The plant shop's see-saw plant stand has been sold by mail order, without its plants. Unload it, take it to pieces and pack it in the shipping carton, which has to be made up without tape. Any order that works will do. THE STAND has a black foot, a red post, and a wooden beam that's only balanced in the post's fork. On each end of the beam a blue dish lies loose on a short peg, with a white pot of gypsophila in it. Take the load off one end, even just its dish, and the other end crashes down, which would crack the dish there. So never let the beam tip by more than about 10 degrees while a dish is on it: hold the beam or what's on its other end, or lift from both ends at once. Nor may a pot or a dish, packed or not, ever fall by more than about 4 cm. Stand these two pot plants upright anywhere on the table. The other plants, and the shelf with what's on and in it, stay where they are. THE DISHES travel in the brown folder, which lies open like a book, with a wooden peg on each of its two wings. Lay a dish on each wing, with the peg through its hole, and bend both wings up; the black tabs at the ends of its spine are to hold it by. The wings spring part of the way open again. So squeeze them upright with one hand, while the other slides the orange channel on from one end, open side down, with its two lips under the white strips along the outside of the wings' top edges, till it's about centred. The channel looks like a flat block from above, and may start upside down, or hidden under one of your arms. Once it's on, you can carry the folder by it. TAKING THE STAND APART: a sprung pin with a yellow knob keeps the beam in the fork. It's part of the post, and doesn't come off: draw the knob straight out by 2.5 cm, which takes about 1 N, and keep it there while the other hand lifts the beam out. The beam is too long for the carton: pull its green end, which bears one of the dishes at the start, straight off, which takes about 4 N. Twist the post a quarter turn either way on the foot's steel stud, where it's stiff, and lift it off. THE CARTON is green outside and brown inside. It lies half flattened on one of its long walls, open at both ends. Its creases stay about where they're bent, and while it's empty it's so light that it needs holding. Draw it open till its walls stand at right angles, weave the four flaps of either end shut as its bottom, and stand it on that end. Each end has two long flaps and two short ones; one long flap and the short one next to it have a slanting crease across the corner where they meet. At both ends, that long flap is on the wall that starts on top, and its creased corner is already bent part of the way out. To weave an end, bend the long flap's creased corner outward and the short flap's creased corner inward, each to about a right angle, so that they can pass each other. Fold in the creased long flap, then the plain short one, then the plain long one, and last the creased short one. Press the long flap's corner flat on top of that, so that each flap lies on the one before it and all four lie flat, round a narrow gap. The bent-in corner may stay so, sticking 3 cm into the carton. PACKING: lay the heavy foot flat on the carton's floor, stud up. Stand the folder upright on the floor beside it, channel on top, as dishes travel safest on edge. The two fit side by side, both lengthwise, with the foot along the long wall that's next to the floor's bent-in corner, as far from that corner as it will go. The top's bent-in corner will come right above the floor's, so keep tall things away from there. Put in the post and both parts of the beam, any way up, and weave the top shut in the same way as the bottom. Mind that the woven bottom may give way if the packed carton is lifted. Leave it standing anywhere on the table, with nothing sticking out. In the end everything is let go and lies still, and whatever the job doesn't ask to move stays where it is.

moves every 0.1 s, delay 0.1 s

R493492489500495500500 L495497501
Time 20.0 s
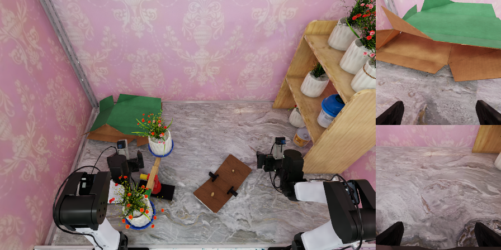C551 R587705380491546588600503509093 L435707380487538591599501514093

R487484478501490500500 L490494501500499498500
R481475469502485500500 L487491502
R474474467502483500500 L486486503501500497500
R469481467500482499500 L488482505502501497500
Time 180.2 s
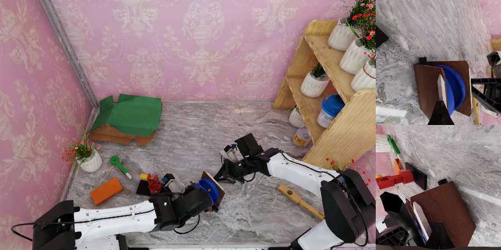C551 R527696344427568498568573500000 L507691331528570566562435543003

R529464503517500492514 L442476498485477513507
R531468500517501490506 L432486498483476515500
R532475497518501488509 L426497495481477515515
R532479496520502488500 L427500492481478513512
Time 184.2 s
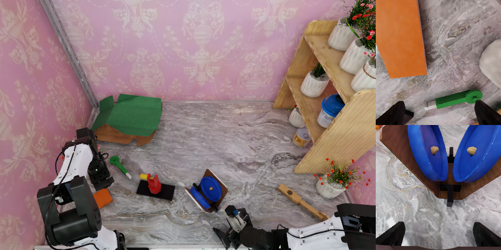C551 R532717313439555558571504571089 L416705349495599509446490583090

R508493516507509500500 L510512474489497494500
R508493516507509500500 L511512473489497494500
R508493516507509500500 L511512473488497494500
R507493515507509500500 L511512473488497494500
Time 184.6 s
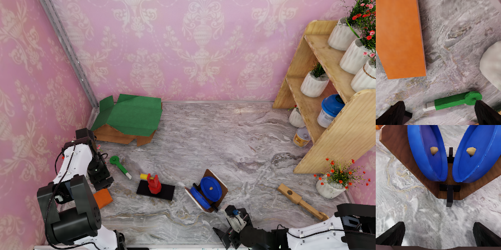C551 R532716313440554558571503570089 L416706350496599509445490583090

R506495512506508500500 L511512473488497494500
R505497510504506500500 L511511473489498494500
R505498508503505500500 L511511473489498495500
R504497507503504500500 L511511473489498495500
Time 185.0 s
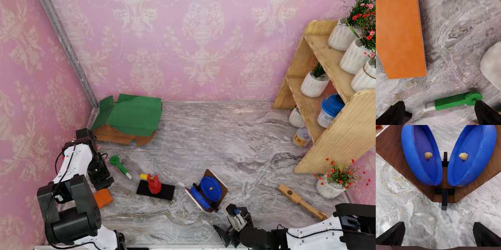C551 R532715315441552562573502568089 L416706350496600509444490582090

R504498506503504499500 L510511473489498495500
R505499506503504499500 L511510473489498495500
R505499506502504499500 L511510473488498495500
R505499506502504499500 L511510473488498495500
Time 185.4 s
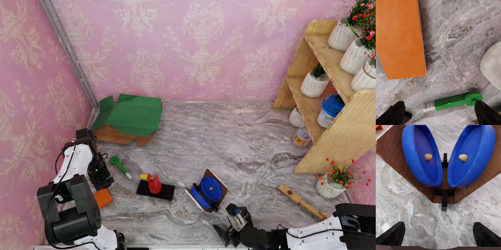C551 R532715315441551562573502568089 L416706350496599509444490582090

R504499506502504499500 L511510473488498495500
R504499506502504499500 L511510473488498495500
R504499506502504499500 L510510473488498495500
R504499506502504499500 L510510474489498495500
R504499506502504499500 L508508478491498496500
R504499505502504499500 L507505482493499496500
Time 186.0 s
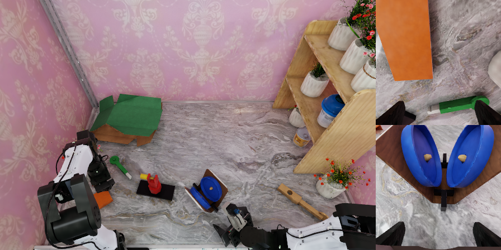C551 R533715315442551563574501567089 L417708347497600505443494582090

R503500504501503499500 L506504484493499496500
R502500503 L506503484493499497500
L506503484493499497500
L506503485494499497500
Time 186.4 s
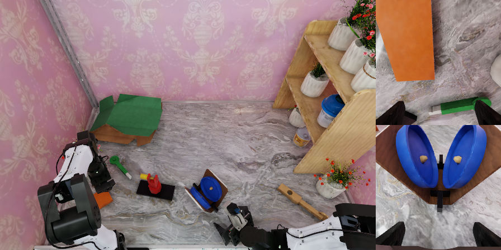C551 R533715316443551565575500566089 L417708347498600505443495582090

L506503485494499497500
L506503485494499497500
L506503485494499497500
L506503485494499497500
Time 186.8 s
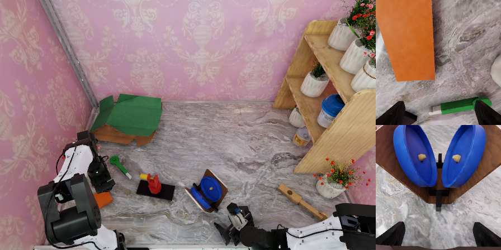C551 R534715316444551565575499566089 L417708347498600504443495582090

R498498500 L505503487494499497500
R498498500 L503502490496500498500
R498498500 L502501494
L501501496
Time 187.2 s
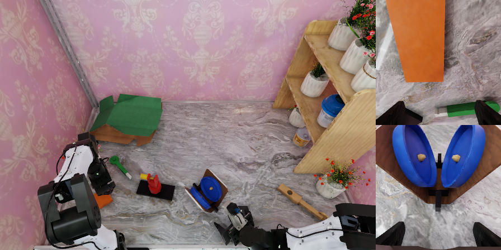C551 R534715316444551565576499565089 L418708344500600500442500582090

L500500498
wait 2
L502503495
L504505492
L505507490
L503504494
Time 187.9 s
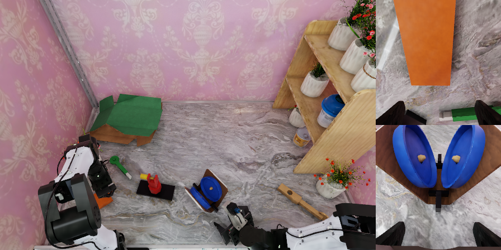C551 R533715316444551565576499565089 L420711340501600496442504582090

L502501499504500501500
L502500500505500501500
L502501500504500501500
L502500501504500501500
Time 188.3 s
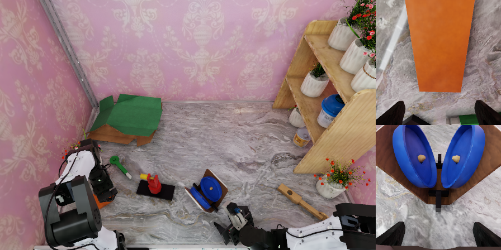C551 R533715316444551565576499565089 L421712338502600496442505582090

L500499503504500502500
L500497504504500502500
L499496505504500502500
L499496505503500502500
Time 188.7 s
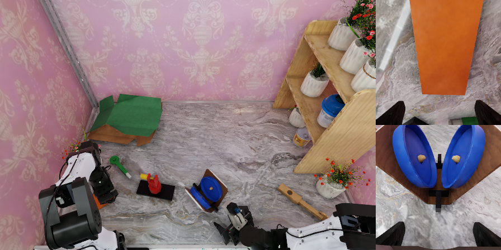C551 R533715316444551565576499565089 L421713337502600496442504581090

L499497505503500501500
L499497504503500501500
L499496504503500501500
L499497504503500501500
L499496505503500501500
L500497505503500501500
L500496505503501501500
L500496505503501501500
L499497505503500501500
L499496505503500501500
L499496505503501501500
L500496505503501501500
L500496505503501501500
L500496505503501501500
L499496505503501501500
L499497504503500501500
L499497504503500501500
L499497504503501501500
L500497504503501501500
L500497504
L500497503
L499497503
L499497503
L500497503
L500497503
L500497503
L500497503
L500497503
L500497503
L499497503
L499497503
L500498503
L500499503
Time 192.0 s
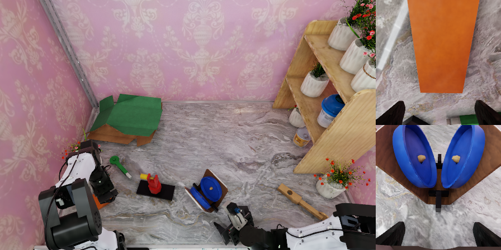C551 R533715316444551565576499565089 L421713338501600498442502581090

L500499502
L499499502
L500499502
L500499502
L500499502
L500499502
R496501505503501502500 L500506502
R493501509505502505500 L500514501
R490502513507503506500 L500518501
R489498515509503507500 L499518502
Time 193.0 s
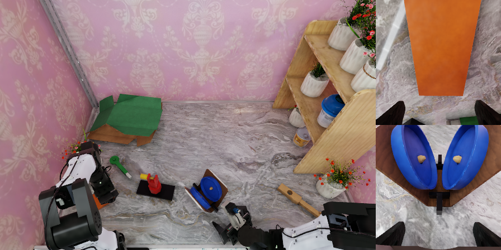C551 R532717318445550567577499564089 L421715338501600499442501581090

R487493516509502509500 L499518504
R486491517509501509500 L499519503
R485489517508500509500 L499515502
R484490515507499509500 L499509502
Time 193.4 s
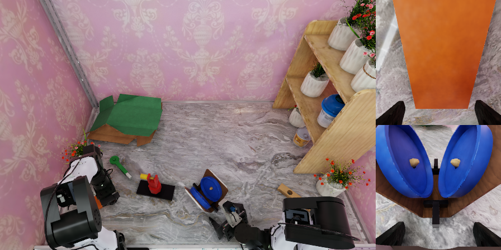C551 R529718323445543572579498561089 L421719338501600500442501581090

R488492509505497506500 L499505502
R490492504504496505500 L500504501
R493491502504496503500 L500505499
R494494501503497502500 L500505499
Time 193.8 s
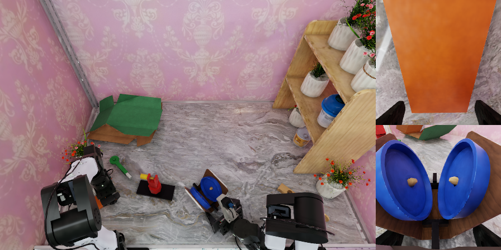C551 R526715327443533575580501560089 L420720338500600501442499581090

R496496501503497500500 L500504499
R497497502502497500500 L501504499
R498496502502498500500 L501504498
R498496502 L501504498
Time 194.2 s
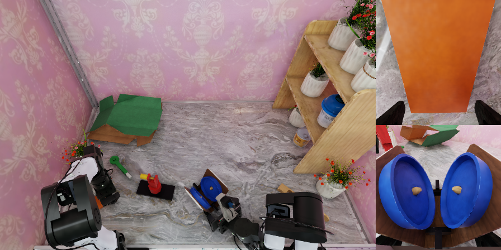C551 R524713327441531575579500561089 L420720339500600501442499581090

R498496501 L501504498
R499497501 L501504498
R500498501 L501504498
L500504498
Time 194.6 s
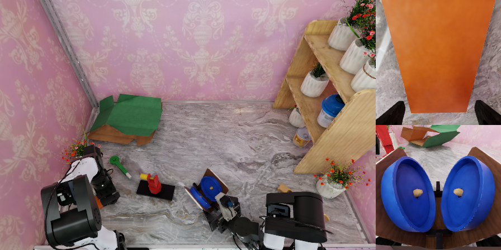C551 R524713328441530575579500562089 L420720339500600501442500581090

L500504499
L500502499
hold
hold
